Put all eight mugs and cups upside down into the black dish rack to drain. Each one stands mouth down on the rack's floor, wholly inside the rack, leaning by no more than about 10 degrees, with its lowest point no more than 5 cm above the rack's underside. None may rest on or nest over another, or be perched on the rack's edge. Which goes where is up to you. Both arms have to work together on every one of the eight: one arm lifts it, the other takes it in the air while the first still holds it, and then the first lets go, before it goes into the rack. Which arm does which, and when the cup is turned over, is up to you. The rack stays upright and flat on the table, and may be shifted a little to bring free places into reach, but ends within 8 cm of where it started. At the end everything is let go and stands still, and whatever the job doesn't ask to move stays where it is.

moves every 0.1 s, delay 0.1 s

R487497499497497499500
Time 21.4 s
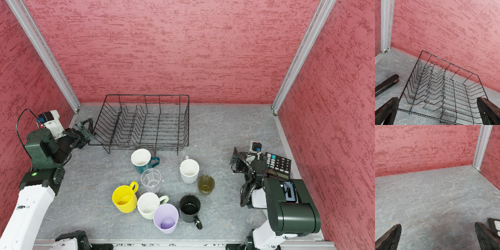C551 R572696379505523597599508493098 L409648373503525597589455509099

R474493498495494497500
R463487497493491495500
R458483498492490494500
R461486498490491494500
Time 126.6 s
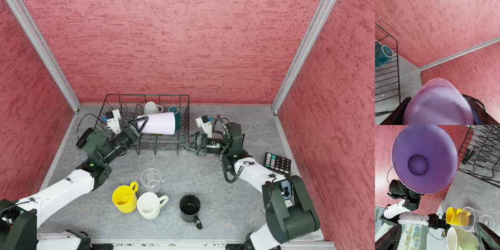C551 R499664360401507511511593536097 L470647377564497577529408473067

R491543485498514485500 L516516522496501520490
R493540487499514486500 L516515520496501519490
R497538487499513483500 L519515523496501521490
R500536486499513480500 L521517526496500524490
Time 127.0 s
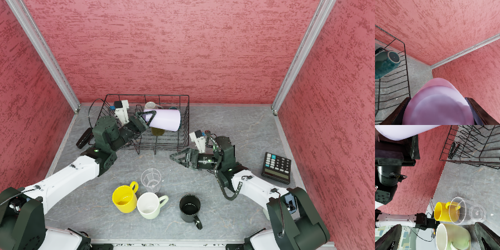C551 R494674351404521519526589536097 L475648385564510576545415473067

R507529486499510477500 L522519529496499526490
R513526486499508474500 L520521529496499528490
R518525488497506472500 L516525522495501528490
R518520488497504471500 L512527517495502529490
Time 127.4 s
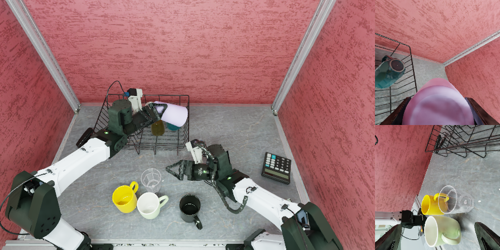C551 R494680343411539524545581538097 L482648395561525575564428472067

R518518487497503471500 L509529508494505528490
R519518484497503471500 L508530502494507528490
R521520483497503470500 L508531498493509528490
R522519483497503470500 L507531496493509528490
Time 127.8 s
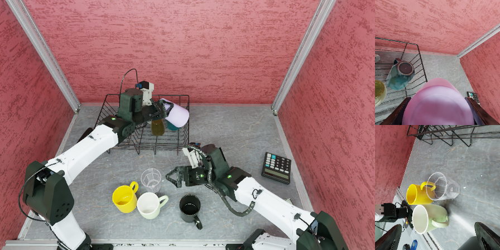C551 R496681337423560523563566541097 L486651399556541572579447469067

R522516484498503470500 L507531496493510528490
R523515484499503470500 L506532495493510528490
R523514485499504470500 L506532494493510528490
R524516485499505469500 L505533494493509528490
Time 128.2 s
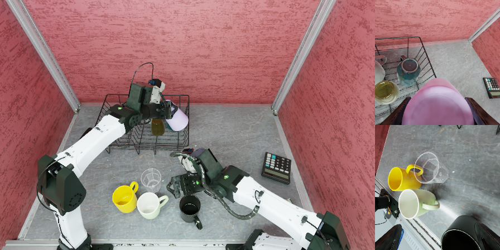C551 R499682330440577521576547545097 L490655400551557565586468460067

R524517486499505469500 L505533493493509528490
R525518486499505468500 L504534493493509528490
R525517489499506471500 L501537493493507524490
R523515492499507474500 L498539493493505520490
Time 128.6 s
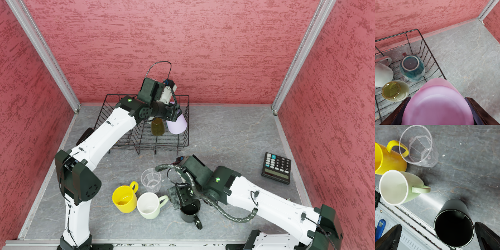C551 R503684322461590520583524550097 L493659400542569559587488451067

R521513495500508478500 L495539493493503516490
R517510500500509484500 L496529496495501511490
R514509502500509488500 L498523498496500507490
R512507504500509491500 L500519498497499504490
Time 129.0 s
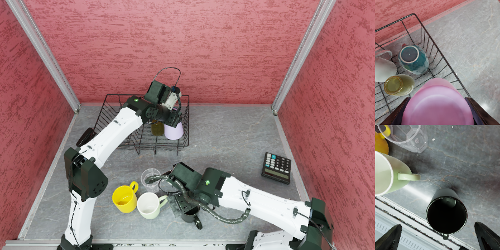C551 R506686319478595520585509551097 L492667399535577554585499447067

R509507504500508492500 L501519499498499503490
R507507503500507492500 L501522498497499502490
R506507503500507493500 L501524498497499502490
R506507503500507493500 L502522499497498501490
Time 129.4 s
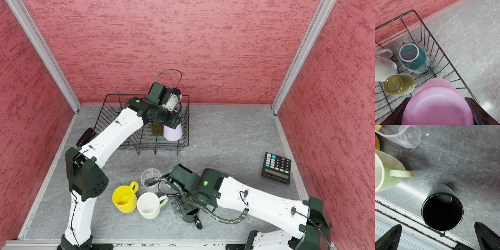C551 R508687318483596521586505550097 L492670399533578553584501446067

R506506504501507494500 L502515499
R505506505501507495500 L503511500
R504505506501507495500 L502511499
R504505506500507496500 L502510499
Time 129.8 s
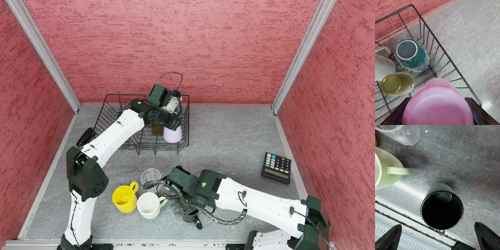C551 R508687317485597521586503551097 L492672399533579553584501446067

R504505506500507496500 L501510498
R504504506500507496500 L501510498
R504504506500507496500 L501510498
R504504506500507496500 L501510498
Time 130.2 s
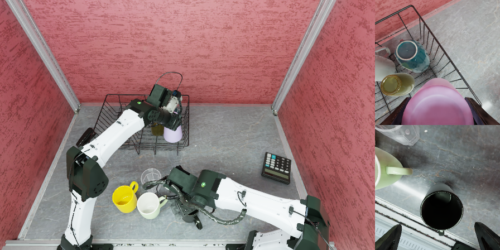C551 R508687317485597521586502551097 L492672399533578553584501446067

R504504506500507496500 L501510498
R504504506500507497500 L501508498
R504504506500506497500 L501504499
R504503505500505498500
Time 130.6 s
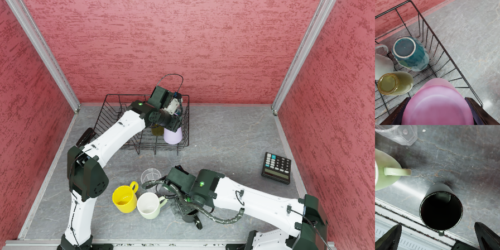C551 R508688317487597521587501549097 L493674398532579552584501446067

R504503505500505498500
R504503505500505498500
R504503505500505498500
R504503505500505498500
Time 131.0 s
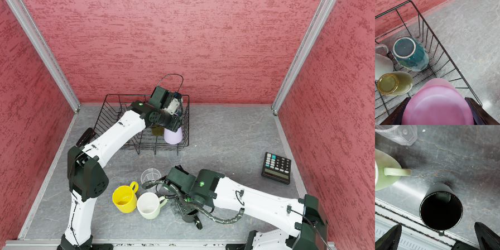C551 R508688317487597521587501549097 L493674398532579552585501447067

R504503505500505498500
R503503504500504498500
R502502503501503498500
R501501502
